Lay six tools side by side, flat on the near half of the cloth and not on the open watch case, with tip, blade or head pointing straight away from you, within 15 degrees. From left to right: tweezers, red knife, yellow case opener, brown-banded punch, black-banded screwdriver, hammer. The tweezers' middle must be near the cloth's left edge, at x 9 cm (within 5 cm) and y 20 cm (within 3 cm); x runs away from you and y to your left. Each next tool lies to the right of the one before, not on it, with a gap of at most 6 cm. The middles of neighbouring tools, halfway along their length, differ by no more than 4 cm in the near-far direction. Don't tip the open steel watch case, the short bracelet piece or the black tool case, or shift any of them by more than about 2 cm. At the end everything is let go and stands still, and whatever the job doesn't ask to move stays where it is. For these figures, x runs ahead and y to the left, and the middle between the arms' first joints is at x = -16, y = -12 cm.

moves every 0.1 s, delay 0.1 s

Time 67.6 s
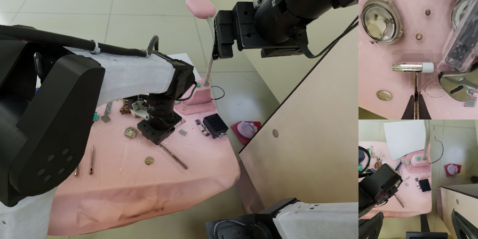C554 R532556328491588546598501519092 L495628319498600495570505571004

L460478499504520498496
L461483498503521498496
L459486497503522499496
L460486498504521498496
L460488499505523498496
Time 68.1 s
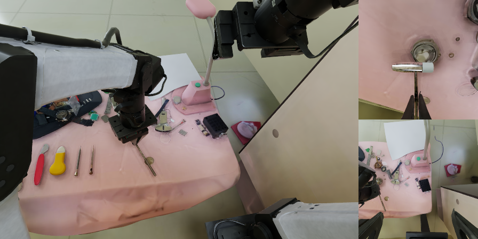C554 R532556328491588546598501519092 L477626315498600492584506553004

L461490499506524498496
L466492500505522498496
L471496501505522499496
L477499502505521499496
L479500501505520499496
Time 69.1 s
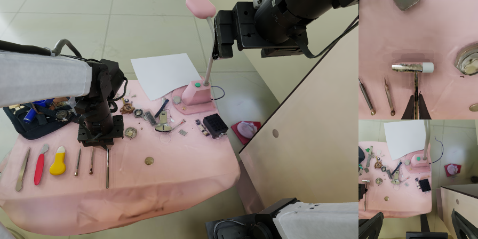C554 R532556328491588546598501519092 L462630313499600495598502519004

L497502504503504500496
L497503504502503500496
L497504503502503501496
L497503502
L497501501
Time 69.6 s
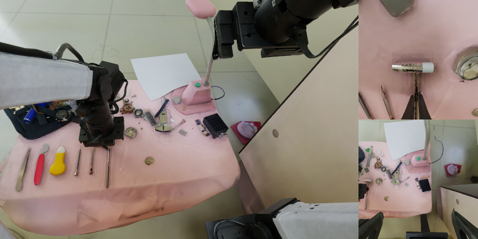C554 R532556328491588546598501519092 L463632314500600497599501516004

L496500502
L496500502
L497500501
L497500501
L497500501
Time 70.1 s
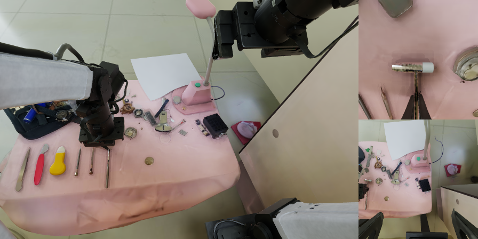C554 R532556328491588546598501519092 L463632314500600498599501515004

L497500501
L497500501
L497500501
L497500500
L498500500
hold
L498500500500500500516
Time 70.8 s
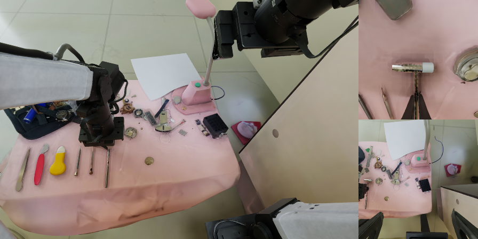C554 R532556328491588546598501519092 L462632314499600498599501514004

L498500500500500500516
L498499500500500500512
L499498501
L499498501
L499498502
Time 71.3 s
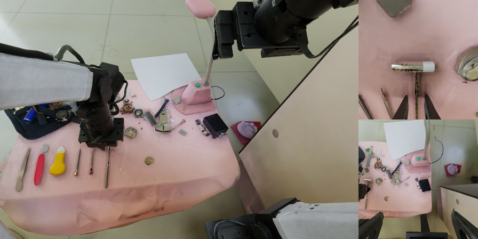C554 R532556328491588546598501519092 L462633314499600498599501513019

L499483503
L499468504
L492449503508498500540
L486434508519497500540
L477425503524497501540
L470428493522497502533
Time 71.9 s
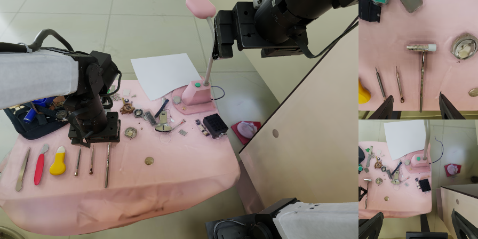C554 R532556328491588546598501519092 L459616312499600508599500515071

L465436483518497504520
L464440481517498504505
L475459487512499503500
L487478494507500502500
L496492498
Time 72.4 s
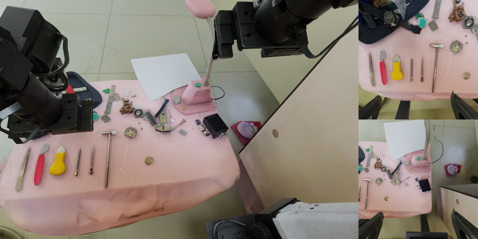C554 R532556328491588546598501519092 L448597307495596527598500518091

L497495498
L497495498
L497495498
L497495498
L497495498
L498495498
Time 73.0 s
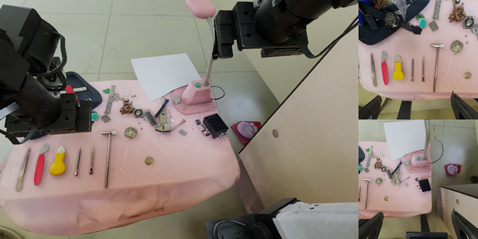C554 R532556328491588546598501519092 L447597306494596526598501518091

L499495499
L500495500
L500495500
L500496500
L500496501
L500496501
L500496501
L500496501
L500496501
L500496501
L500496501
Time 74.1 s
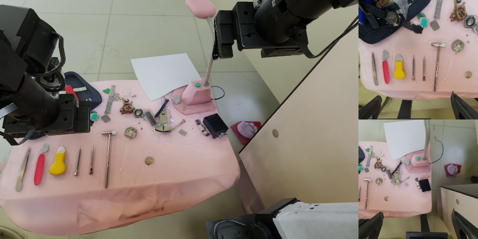C554 R532556328491588546598501519092 L447596306494596527598501518091

L500497501
L500497501
L500497501
L500497501
L500497502
L500497502
L500497502
L500497502
L500497502
L500497502
L500497502
L500498502
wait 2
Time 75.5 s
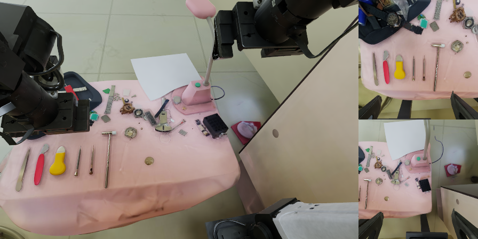C554 R532556328491588546598501519092 L447596306494596527598501518091

hold
hold
hold
hold
hold
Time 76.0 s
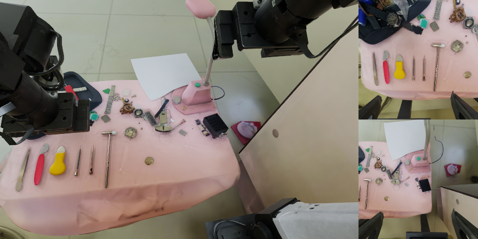C554 R532556328491588546598501519092 L447596306494596527598501518091

done
